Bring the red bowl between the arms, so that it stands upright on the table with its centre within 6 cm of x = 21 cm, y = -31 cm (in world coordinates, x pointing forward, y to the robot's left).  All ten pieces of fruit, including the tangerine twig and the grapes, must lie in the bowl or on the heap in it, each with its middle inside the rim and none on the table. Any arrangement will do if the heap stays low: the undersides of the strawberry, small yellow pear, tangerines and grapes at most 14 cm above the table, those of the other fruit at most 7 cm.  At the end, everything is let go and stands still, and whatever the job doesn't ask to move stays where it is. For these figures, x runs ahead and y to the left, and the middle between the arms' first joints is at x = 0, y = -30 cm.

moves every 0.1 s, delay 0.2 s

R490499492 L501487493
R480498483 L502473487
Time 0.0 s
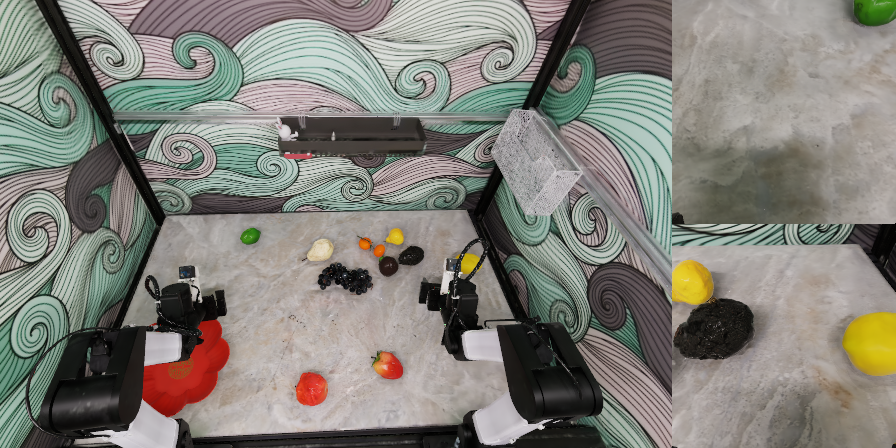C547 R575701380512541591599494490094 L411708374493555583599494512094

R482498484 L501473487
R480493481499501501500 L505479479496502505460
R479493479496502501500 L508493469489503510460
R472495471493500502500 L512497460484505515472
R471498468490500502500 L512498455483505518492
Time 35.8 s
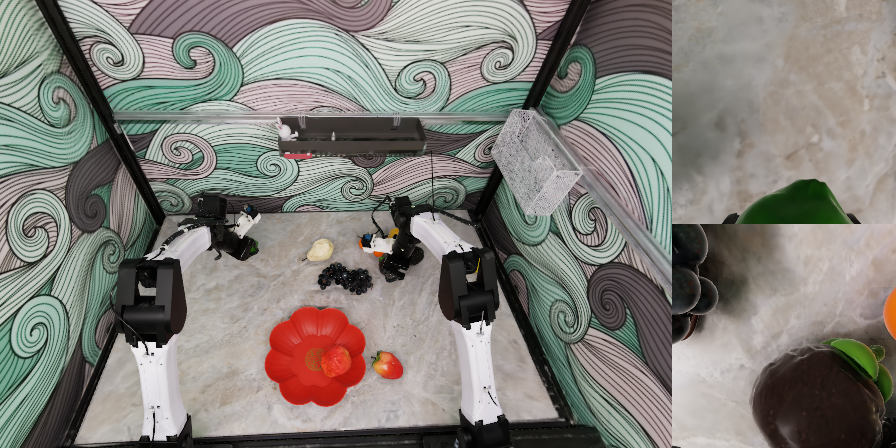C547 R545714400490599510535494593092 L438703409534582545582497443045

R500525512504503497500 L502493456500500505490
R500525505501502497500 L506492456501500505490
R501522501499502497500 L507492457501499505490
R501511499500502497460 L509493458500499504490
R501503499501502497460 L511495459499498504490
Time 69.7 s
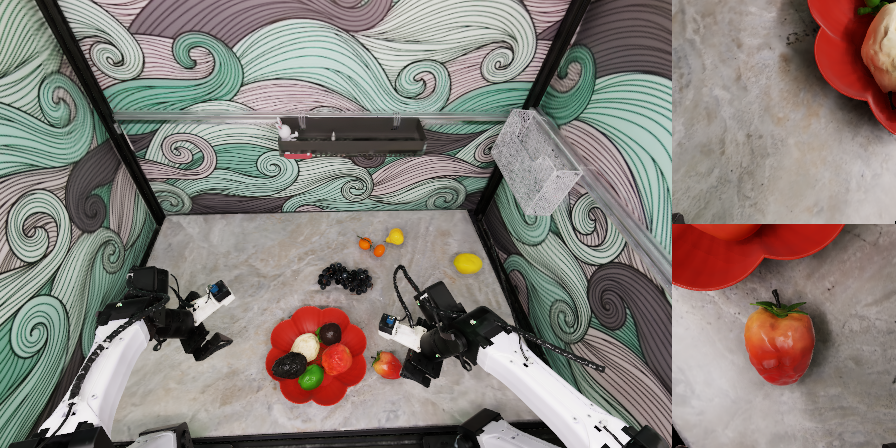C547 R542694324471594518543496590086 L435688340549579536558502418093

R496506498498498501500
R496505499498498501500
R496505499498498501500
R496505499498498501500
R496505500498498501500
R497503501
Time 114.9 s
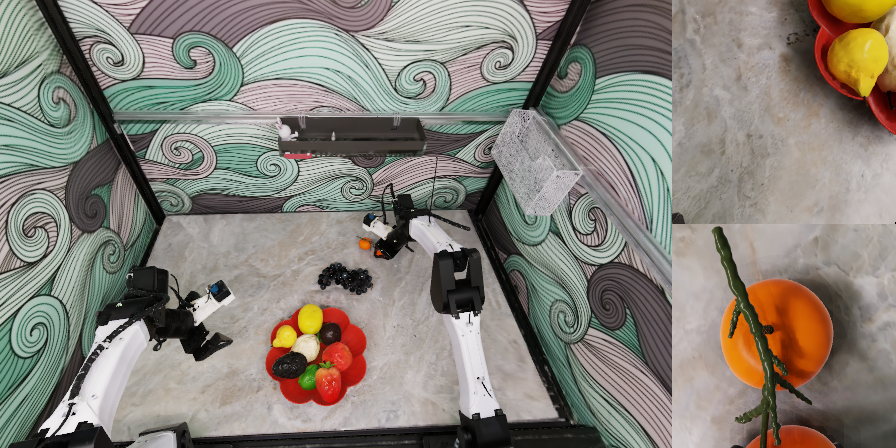C547 R538722422466590527563501578039 L435688340549579536558502418094

R491435486
R487429477503501500490
R483429471504501500490
R488450476
R494474484
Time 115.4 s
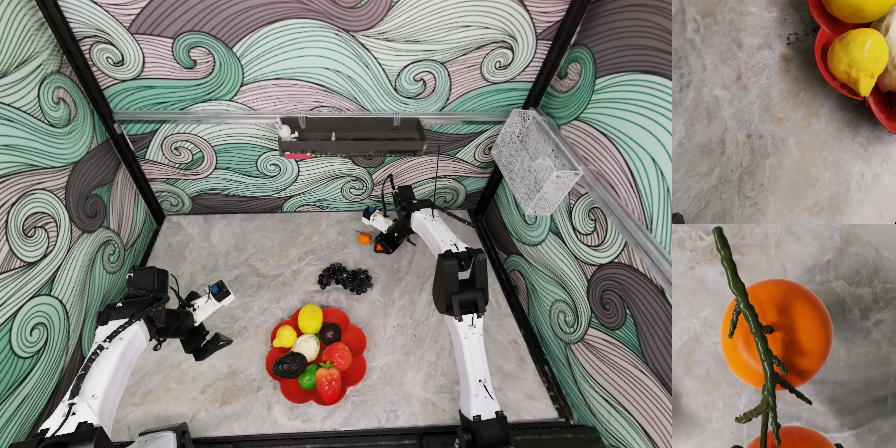C547 R536709418465590526562501578039 L435688340549579536558502418094

R500492493499503498490
R504500494498503498490
R503499496499503498490
R503498497
R502497498
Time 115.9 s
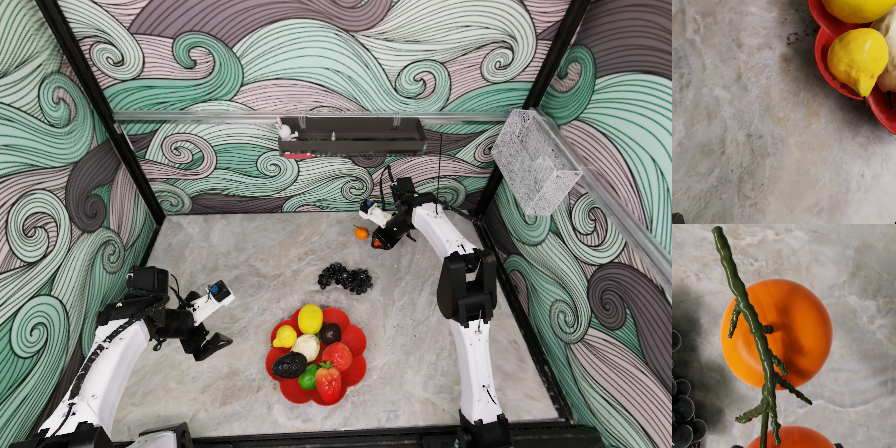C547 R533700413465590527562501578038 L435688340549579536558502418094

R501494500
R499491501
R499490501
R498492501
R498495501
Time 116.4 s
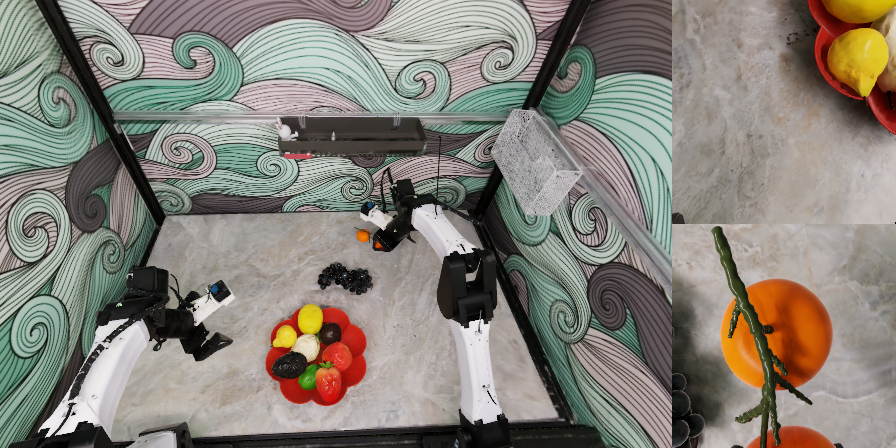C547 R534701412467591527564501577038 L435688340549579536558502418094

hold
R499502501
R500502501
R500502501
R500502501
R500502501
R500502501
R500502501
R500502501
R500502500
hold
R500502500
R500502500
R500502500
R495502488
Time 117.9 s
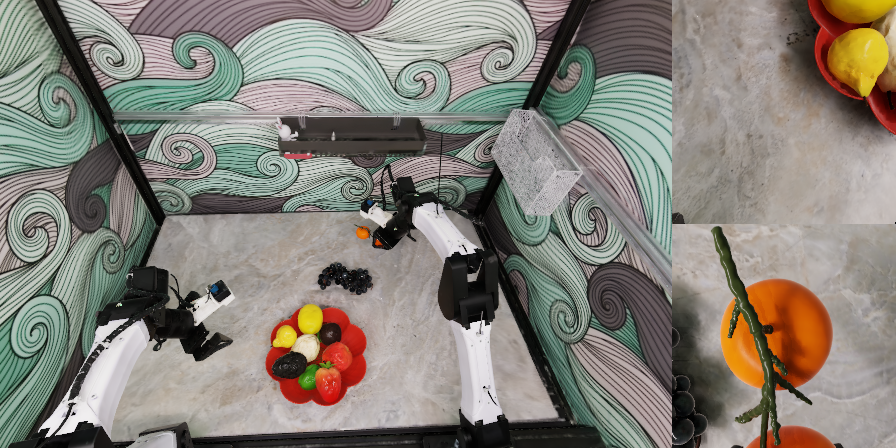C547 R534699413467590529564499577038 L435688340549579536558502418094

R490501476
R484498464500502500490
R480485464503505501490
R480477468507507501490
R482478471507508501490
R485484471506509501490
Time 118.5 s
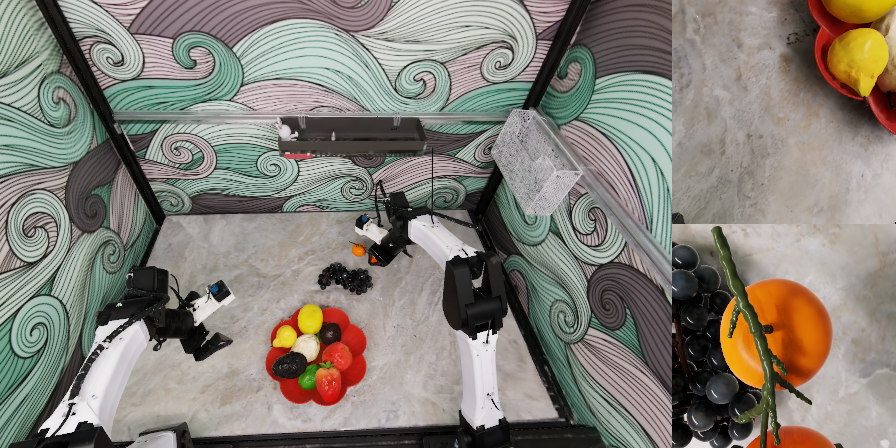C547 R529703399468592523564503577038 L435688340549579536558502418094

R485489470504510501490
R486491468504511501490
R485489468504511501490
R485488468504511501490
R485488469504511501490
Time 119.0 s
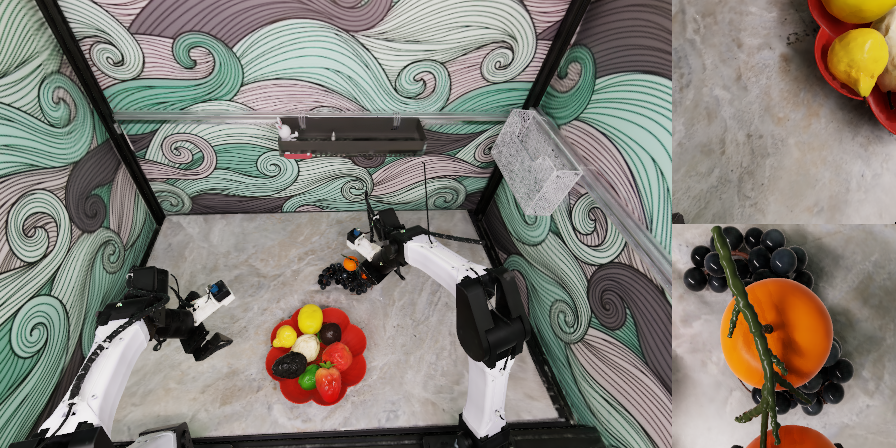C547 R522700383470591528570501572038 L435688340549579536558502418094

R486490468504511501490
R487492467503511501490
R488492467503511501490
R488492468503512501490
R488495467503512500490
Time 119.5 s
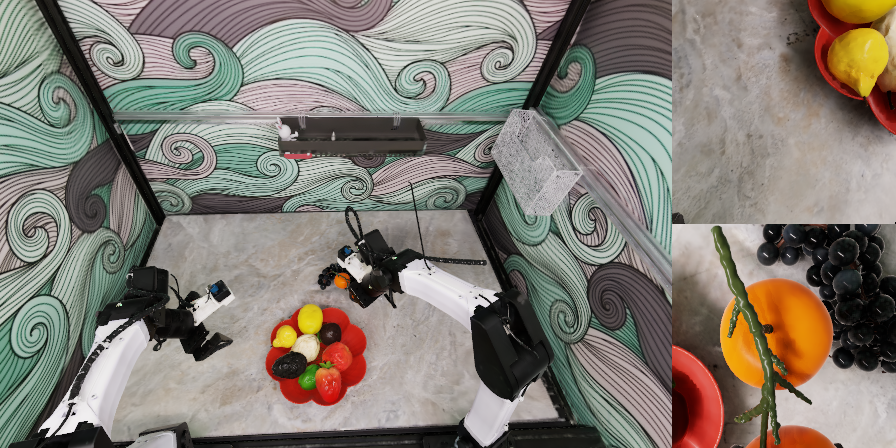C547 R515698366471591531575501566038 L435688340549579536558502418094

R488498467502512500490
R490506469502512500490
R491511471502513501490
R496521482503511501490
R498526493504510501490
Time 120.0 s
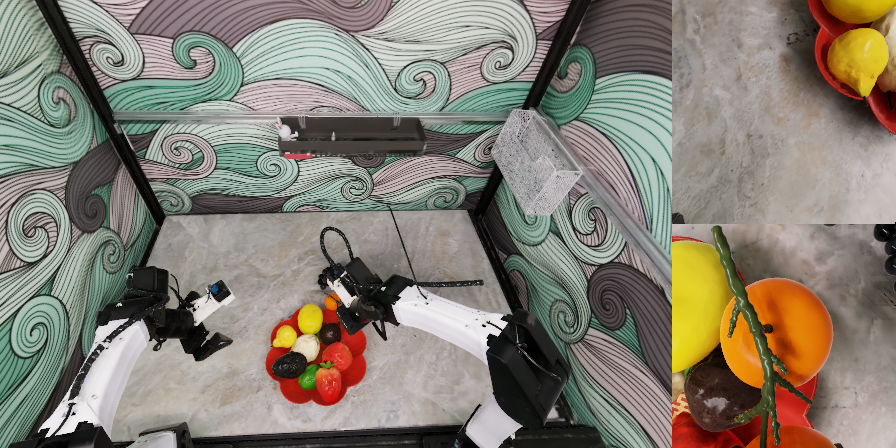C547 R508700350474591532579501561038 L435688340549579536558502418094

R500524504504508501490
R499521508505506501490
R498514508504504500490
R500510506503503499490
R502503504502502499520
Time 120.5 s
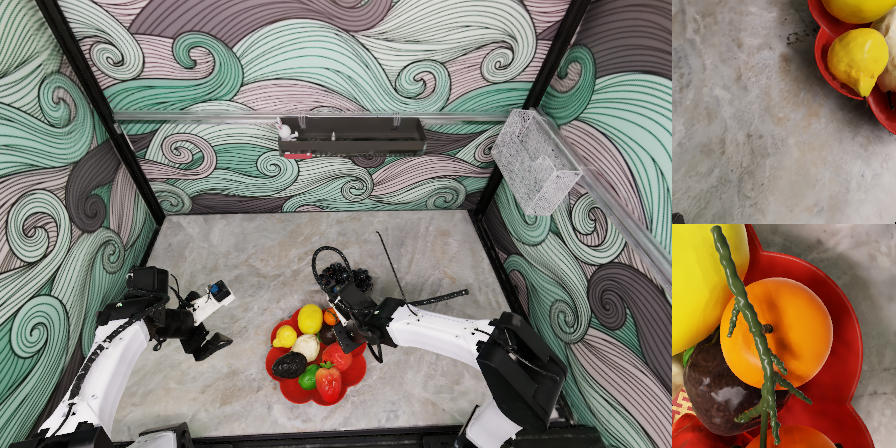C547 R507709345476591535584501555038 L435688340549579536558502418094

R503501503502502499520
R504501502501502499518
R504501502
R504485502
R504469502
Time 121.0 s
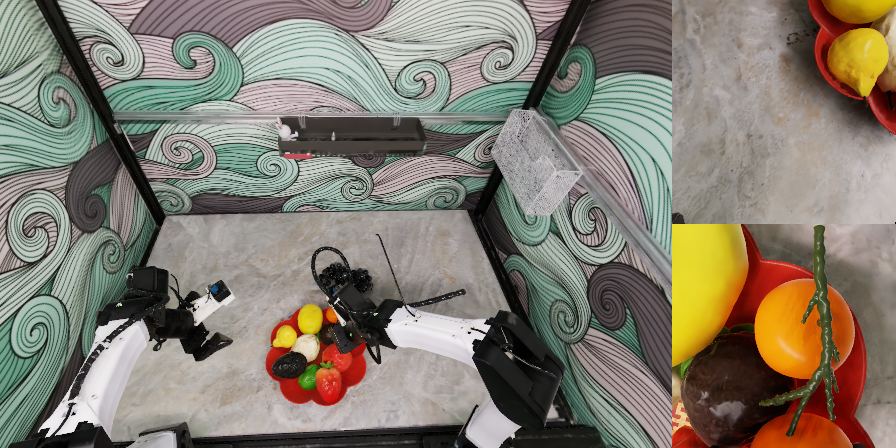C547 R506709346475590536584501554057 L435688340549579536558502418094

R507457512501495498533
R510449523502488498533
R515460530500482496517
R519475531498479494500
R517490529496476493500
